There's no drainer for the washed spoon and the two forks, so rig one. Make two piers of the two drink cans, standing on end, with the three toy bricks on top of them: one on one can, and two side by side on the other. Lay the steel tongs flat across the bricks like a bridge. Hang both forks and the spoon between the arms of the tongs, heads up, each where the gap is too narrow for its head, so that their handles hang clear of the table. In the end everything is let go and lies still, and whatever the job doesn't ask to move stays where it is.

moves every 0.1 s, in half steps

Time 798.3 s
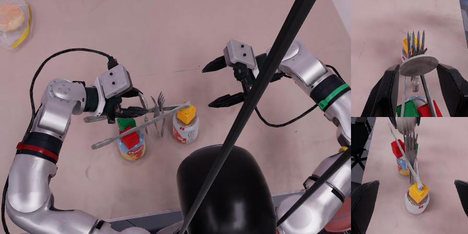C561 R516670361412547489487498599083e579647325 L484675353580553530532505405040e443651294

L500518502
L498518501501500502490
L500518502
L500518502501502502490
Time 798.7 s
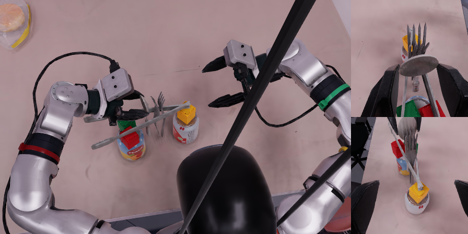C561 R516670361412547489487498599083e579647325 L484678354579553529531506405040e443652294

L500512502
L498506501
L496502501
L496502499
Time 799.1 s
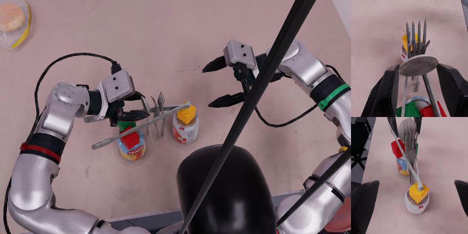C561 R516670361412547489487498599083e579647325 L484679354580553529530506405040e443652295

L496502499
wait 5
L502508500
L504514501
L504514501
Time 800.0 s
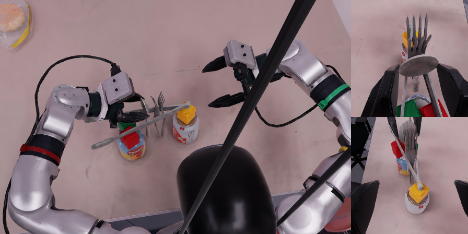C561 R516670361412547489487498599083e579647325 L484681354579554530531506405040e443653294

L506512501
L506508501
L504506501
L504504501
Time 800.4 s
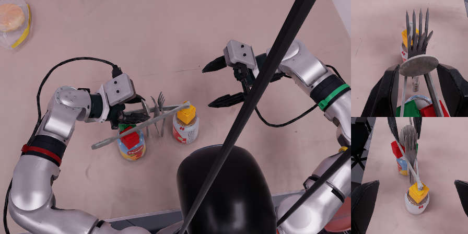C561 R516670361412547489487498599083e579647325 L484683354579554530531506405040e443654295

L504504501
L504502501498502500520
L502502500498502500520
L500500500500500500516
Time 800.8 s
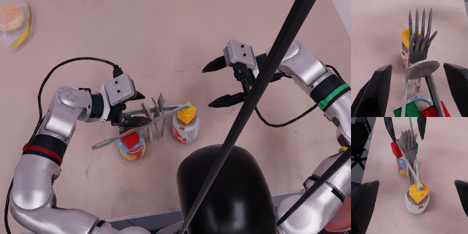C561 R516670361412547489487498599083e579647325 L484683354579554529531506405058e443654295

hold
hold
hold
hold
L492492498
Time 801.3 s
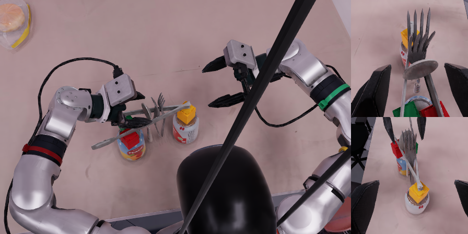C561 R516670361412547489487498599083e579647325 L484683354579554529531506405059e443654295

L486484497
L473470492
L464460487
L452456476500492498524
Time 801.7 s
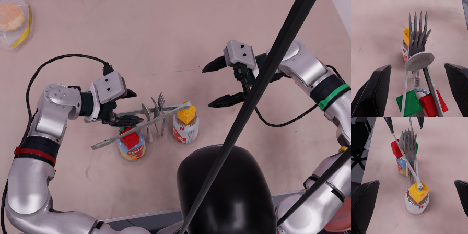C561 R516670361412547489487498599083e579647325 L479678352579554530532507406064e442652292

L446456469500486498524
L458466468499484498513
L477478474499488498500
L486488480499490498500
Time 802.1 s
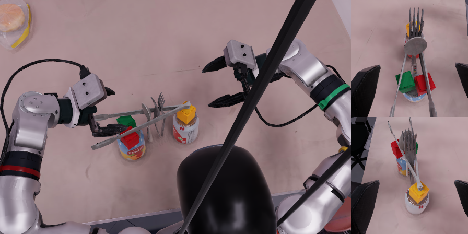C561 R516670361412547489487498599083e579647325 L471673347576554537540506409083e440650285

L487490485500490498500
L491492488500492498500
L493492488500492498500
L492494490500494498500
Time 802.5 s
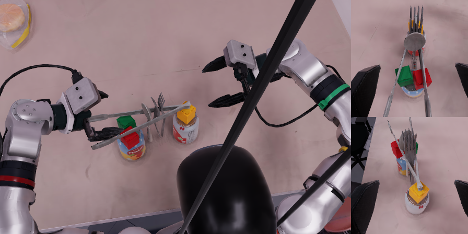C561 R516670361412547489487498599083e579647325 L469672345573554542546507411083e440649280

L492494490500494498500
L492494492499494498500
L495496495
hold
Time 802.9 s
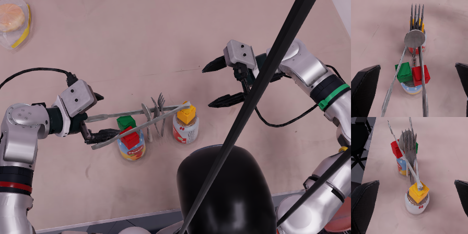C561 R516670361412547489487498599083e579647325 L467671343572554544549506413083e439648278

hold
hold
hold
hold
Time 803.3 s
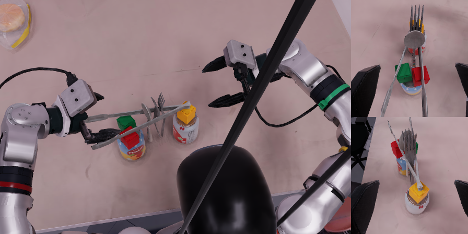C561 R516670361412547489487498599083e579647325 L467671343572553544549506413083e439648278

hold
hold
hold
hold
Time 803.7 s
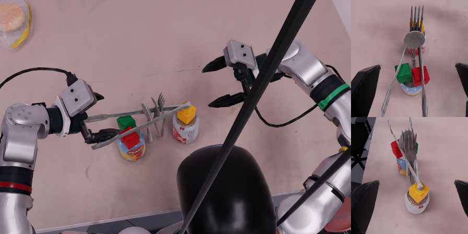C561 R516670361412547489487498599083e579647325 L467671343572553544549506413083e439648278

hold
hold
hold
hold
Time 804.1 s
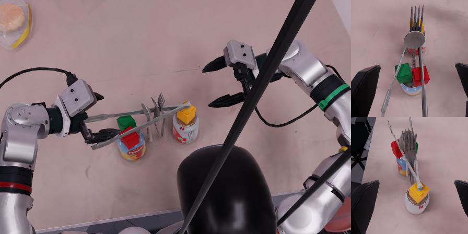C561 R516670361412547489487498599083e579647325 L467671343572553544549506413083e439648278

hold
hold
hold
hold
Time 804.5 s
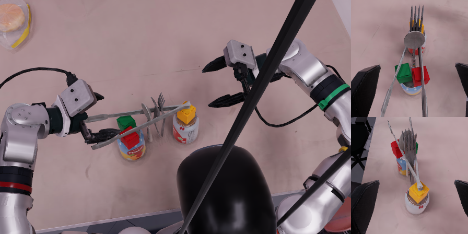C561 R516670361412547489487498599083e579647325 L467671343572553544549506413083e439648278

hold
hold
hold
hold
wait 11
done
